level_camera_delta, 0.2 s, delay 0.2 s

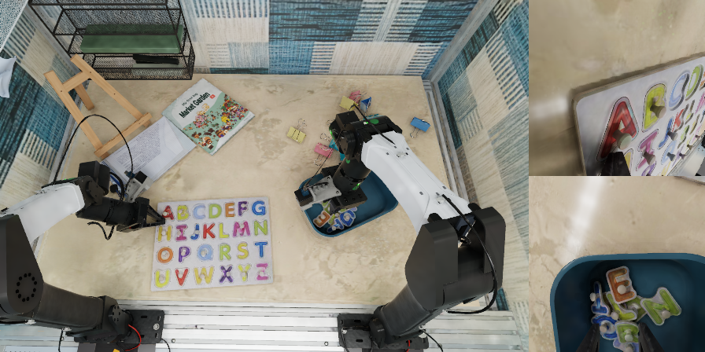R 151 697 224, -19 95 -24, -37 15 92, 28. L -281 773 207, 64 77 2, 77 -64 5, 0. Camera 791, -1 92 40, 100 1 0

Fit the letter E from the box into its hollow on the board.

R498522497500500501501 L492513494496500507500
